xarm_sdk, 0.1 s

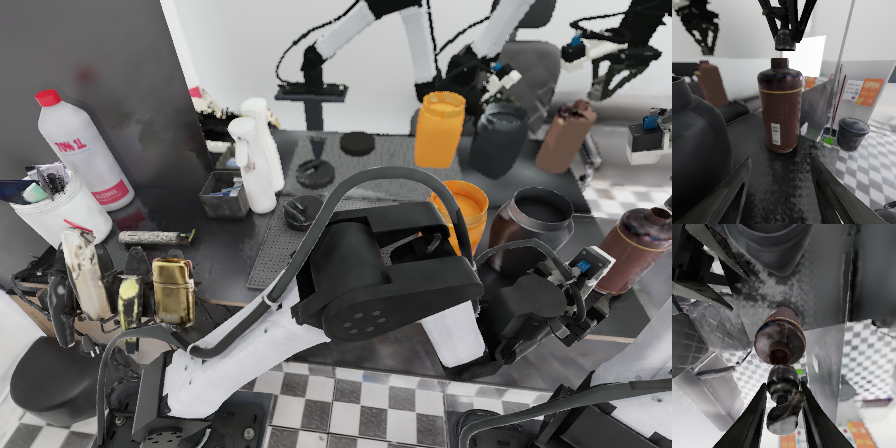R 304 -437 194, -1 4 -100, 98 -21 -2, 32. L 237 -327 73, 59 -80 -6, -81 -59 -1, 58. Camera -105 -2 539, 69 10 -72, 10 -99 -4
right.set_servo_cartesian([304.5, -437.1, 194.4, -178.7, -2.1, 77.5])
right.set_gripper_position(297)
left.set_servo_cartesian([237.3, -327.4, 73.0, -168.0, -86.7, -65.7])
left.set_gripper_position(537)

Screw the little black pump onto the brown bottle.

right.set_servo_cartesian([303.4, -435.9, 198.1, -179.2, -2.0, 77.4])
right.set_gripper_position(244)
left.set_servo_cartesian([250.3, -354.3, 69.0, -167.1, -86.6, -61.5])
left.set_gripper_position(626)
